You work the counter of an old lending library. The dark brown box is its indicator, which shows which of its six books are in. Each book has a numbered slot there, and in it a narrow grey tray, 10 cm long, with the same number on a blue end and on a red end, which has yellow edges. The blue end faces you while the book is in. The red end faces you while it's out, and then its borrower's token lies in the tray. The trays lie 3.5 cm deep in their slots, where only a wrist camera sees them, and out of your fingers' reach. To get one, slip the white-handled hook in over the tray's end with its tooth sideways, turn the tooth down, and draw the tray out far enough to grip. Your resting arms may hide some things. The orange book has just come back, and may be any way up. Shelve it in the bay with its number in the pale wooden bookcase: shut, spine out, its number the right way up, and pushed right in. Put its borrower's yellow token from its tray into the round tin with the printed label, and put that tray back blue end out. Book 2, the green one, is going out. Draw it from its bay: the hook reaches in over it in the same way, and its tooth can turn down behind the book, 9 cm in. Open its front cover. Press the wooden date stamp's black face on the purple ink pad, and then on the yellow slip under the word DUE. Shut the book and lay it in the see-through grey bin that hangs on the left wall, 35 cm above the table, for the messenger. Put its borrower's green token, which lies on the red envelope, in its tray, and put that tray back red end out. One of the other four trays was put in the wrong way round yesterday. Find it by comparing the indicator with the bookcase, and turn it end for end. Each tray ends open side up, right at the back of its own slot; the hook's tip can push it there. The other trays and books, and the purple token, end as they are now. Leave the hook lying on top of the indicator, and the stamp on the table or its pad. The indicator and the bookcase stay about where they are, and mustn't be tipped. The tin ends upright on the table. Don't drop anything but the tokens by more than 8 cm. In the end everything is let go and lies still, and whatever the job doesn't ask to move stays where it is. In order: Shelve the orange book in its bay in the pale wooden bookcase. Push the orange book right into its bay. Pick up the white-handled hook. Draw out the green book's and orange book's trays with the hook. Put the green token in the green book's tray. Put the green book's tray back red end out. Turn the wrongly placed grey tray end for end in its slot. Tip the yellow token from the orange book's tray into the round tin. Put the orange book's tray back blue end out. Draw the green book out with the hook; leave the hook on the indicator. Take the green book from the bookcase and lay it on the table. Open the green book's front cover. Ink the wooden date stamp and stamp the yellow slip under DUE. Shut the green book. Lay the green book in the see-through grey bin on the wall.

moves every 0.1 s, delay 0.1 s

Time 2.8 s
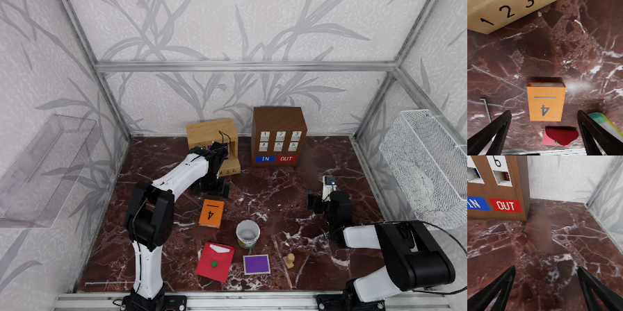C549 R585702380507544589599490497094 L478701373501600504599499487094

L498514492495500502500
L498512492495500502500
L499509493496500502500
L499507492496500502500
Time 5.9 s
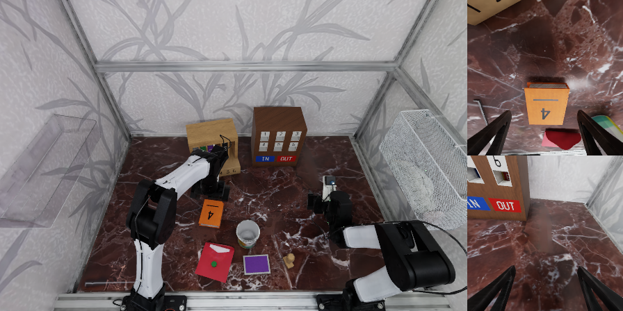C549 R585702380507544589599490497094 L477704371500600501599500487094

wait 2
L500504498
L500507498
L501515498
L502521499
L502518500500501500500
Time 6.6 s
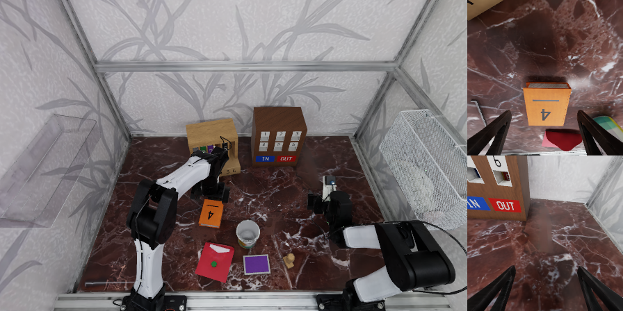C549 R585702380507544589599490497094 L477707370499600499599500486094

L503516502
L503513504
L503513504
L503513503
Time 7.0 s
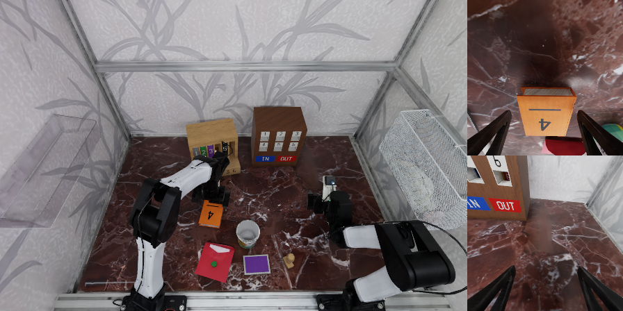C549 R585702380507544589599490497094 L477711370499600499599501486094

L502511502501500499500
L502510502
L502509502
L502510502
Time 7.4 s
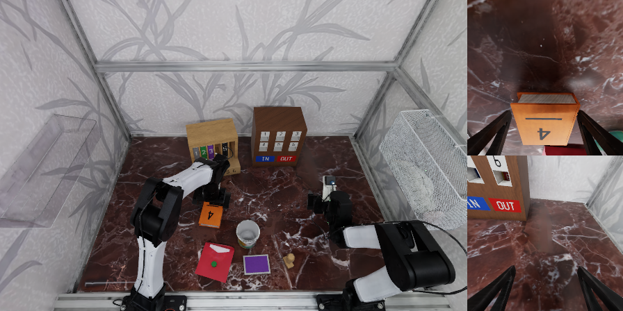C549 R585702380507544589599490497094 L478715370500600499599500486094

L502508502
L502506501500500499500
L501504502
L501503501
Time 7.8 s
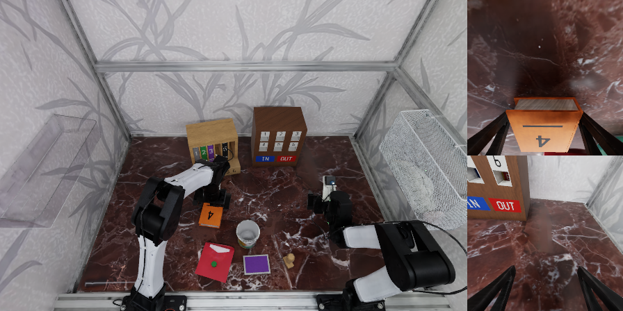C549 R585702380507544589599490497094 L478716370500600499599500486094

L501502501
L500502501
L500502501
L500502501
L500502501
L500502501
L500502501
hold
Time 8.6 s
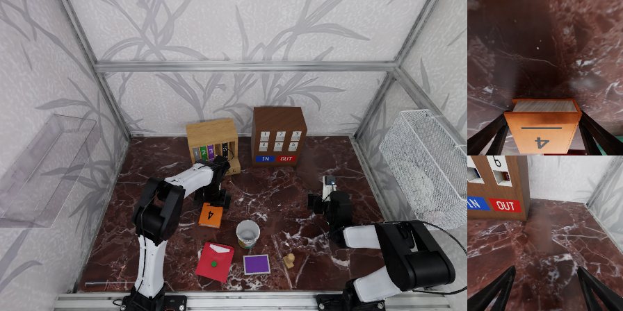C549 R585702380507544589599490497094 L478717370501600499599499486094

hold
hold
hold
L499500500500500500460
L499500500500500500460
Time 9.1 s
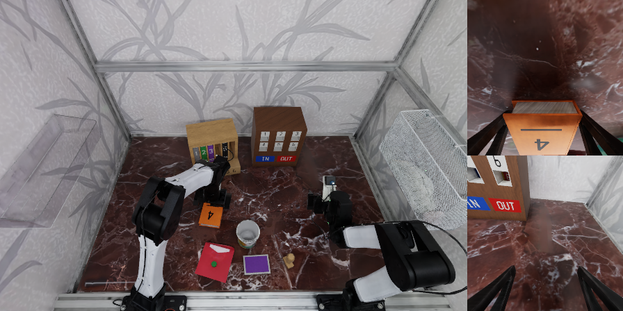C549 R585702380507544589599490497094 L478717370501600499599499486080

L499500500500500500460
L499500500500500500460
L499500500500500500460
R499499500498501502462 L500495499
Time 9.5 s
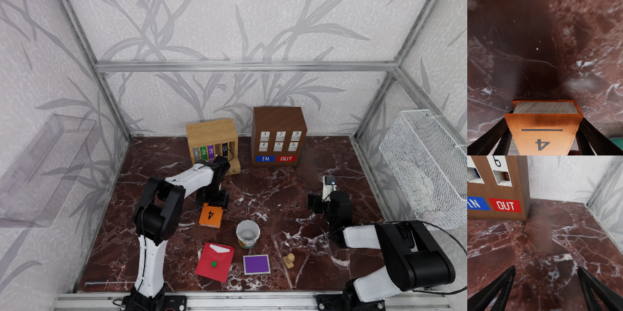C549 R585702380507544589599490497094 L478717370501600499599499486080

R497498500496502504462 L500489499
R494494501492504509479 L500477499
R491487503490506514500 L501465500501500499490
R488484503487508517500 L506457502507497497490
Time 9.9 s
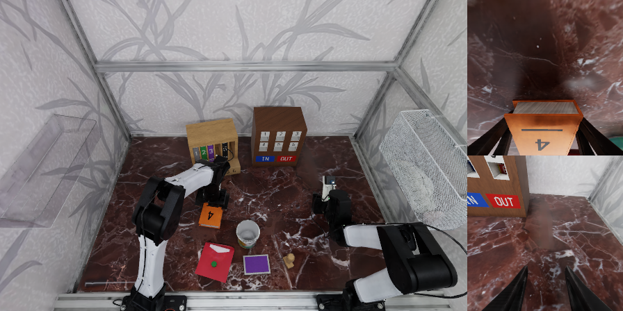C549 R584701381506550586600496495056 L478716369500600497599500486080

R488490498483509519500 L511453505512495494490
R487497493480509520500 L517454505518492491490
R488501490478510521500 L522459506522490489490
R487500489478510521500 L525465508524488488490
